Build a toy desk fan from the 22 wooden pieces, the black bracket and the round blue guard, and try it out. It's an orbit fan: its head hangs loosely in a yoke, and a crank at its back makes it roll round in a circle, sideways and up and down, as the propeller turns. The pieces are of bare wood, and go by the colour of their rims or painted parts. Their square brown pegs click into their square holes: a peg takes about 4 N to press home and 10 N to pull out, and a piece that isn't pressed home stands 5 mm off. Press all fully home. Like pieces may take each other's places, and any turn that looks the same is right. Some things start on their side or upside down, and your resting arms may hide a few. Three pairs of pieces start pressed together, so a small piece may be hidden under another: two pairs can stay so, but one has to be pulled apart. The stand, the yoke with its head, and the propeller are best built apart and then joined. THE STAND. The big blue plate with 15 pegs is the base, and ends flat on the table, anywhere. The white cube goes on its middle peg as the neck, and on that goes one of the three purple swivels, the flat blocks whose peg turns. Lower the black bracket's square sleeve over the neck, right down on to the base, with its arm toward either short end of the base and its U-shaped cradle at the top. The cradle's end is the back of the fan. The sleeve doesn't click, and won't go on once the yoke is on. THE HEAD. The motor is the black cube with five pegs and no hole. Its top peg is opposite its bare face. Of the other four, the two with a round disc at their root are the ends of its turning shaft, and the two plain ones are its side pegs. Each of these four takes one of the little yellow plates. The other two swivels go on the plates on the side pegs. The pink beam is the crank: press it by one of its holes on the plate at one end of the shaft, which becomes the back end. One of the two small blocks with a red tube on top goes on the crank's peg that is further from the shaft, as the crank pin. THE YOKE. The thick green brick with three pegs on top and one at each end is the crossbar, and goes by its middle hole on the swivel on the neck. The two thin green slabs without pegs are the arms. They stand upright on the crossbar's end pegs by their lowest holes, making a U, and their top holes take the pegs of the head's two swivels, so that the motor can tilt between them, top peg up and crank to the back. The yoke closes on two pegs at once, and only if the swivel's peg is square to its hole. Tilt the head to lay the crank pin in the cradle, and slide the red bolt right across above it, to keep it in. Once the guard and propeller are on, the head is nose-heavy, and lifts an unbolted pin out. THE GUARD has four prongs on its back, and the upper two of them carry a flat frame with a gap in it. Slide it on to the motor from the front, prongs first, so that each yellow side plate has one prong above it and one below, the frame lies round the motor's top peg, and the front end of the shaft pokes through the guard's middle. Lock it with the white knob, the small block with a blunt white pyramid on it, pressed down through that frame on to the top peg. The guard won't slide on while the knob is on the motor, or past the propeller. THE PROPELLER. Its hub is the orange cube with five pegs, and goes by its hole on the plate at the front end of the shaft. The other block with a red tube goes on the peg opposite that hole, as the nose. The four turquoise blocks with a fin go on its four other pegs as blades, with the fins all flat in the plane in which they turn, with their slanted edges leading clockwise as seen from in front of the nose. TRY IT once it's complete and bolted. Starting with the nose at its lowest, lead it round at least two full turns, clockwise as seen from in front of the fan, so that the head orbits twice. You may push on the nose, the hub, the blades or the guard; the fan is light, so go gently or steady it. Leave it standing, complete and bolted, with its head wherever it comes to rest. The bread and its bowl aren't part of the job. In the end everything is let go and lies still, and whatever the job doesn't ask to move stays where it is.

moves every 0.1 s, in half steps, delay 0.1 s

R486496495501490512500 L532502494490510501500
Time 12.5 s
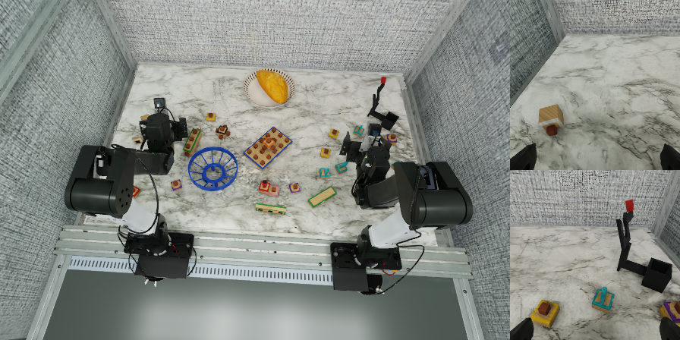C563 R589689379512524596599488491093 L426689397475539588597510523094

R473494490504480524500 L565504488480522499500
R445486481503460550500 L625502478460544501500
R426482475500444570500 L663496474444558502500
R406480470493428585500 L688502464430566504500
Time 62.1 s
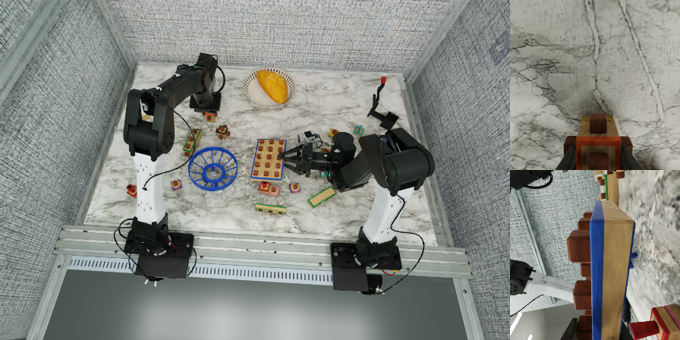C563 R522693360401504511503600493027 L460704420498596529600503494045

L498504496
L498504496
L498504496
L498504494
L498504496
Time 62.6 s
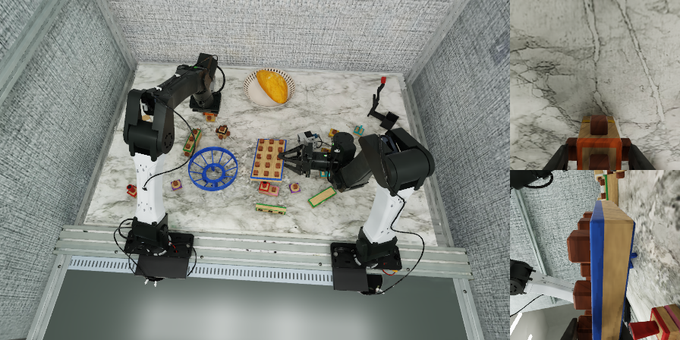C563 R522693360401504511503600493027 L460704420499596529600503493045

L498504496
L498504496
L498504496
L500502498
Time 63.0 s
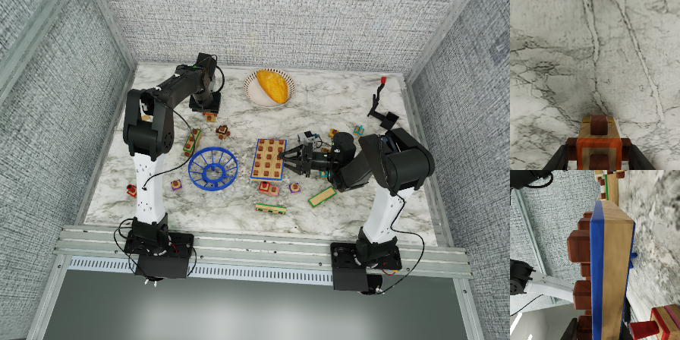C563 R522693360401504511503600493027 L460704420500596529600502493045

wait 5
R495492512518498499490 L500488494
R491484523536496498490 L499476490
R483470543572494497490 L475448478502492502500
R476460558600490496490 L452422469506486502500
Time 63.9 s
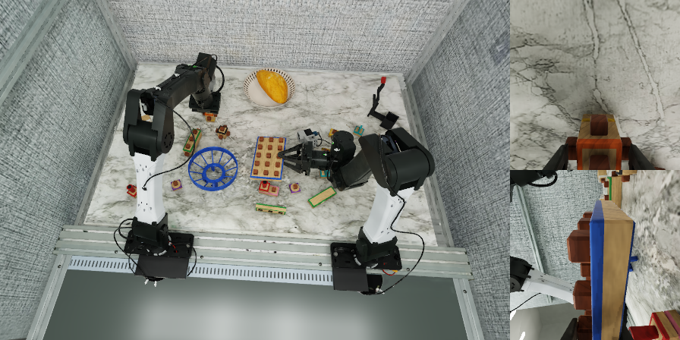C563 R521691363401503511503600507027 L460704419500596527600502493045

R472458568618490495490 L397428460516468501506
R473460572628492494490 L351434465528452500506
R470462570630492492490 L324458477536444502505
R470460570632494492490 L319476497542442505500
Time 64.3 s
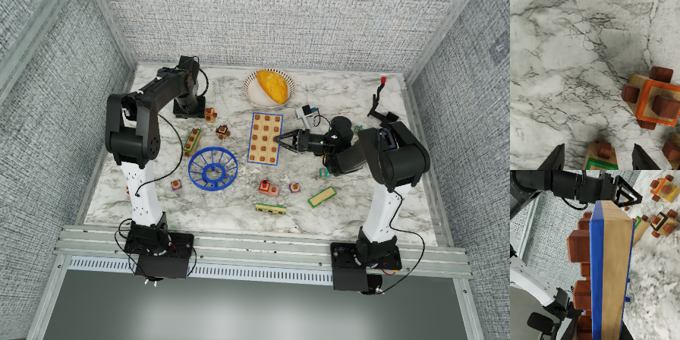C563 R518683374400500509505583555027 L443700409495597525600503508051

R472462564612494493490 L328492511545444507500
R474472558588496494490 L333496515545448509500
R480492533552498495490 L359486525543460509500
R487510515526498496490 L384474529539472510500
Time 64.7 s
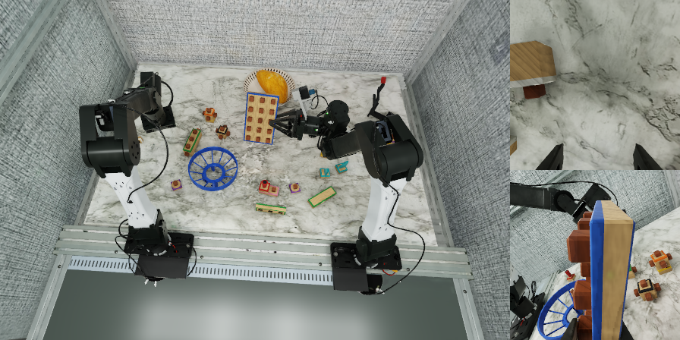C563 R515674385400498506505537593027 L412708402484594529592504539053

R492520503508498495490 L434458538535486510500
R492520503 L468456536529496508500
R492518505 L490458531523500509500
R492518505 L494462524520500507500
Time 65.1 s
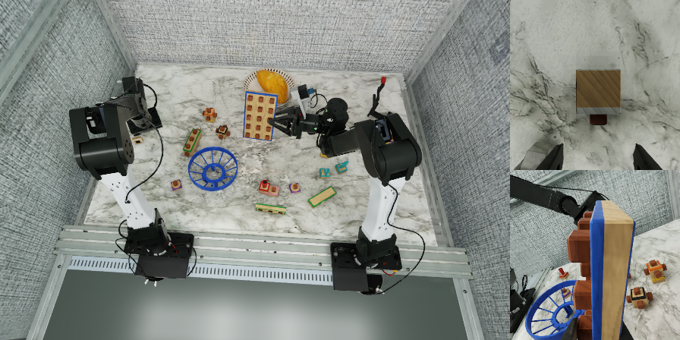C563 R514674385400499505505532595027 L404708404480592535589502545053

R494514504 L495462520518500507500
R496510504 L495462520516500507500
L495464518516500505500
L495472516512500505500
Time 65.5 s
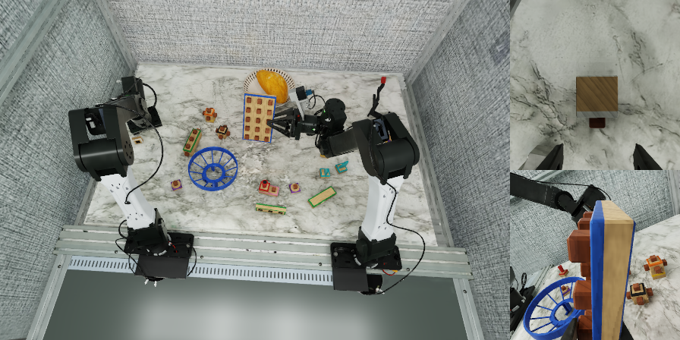C563 R514676385400500505505534594027 L404705405479590539589501545053

L499486508506500504500
hold
L500504498
L500504496
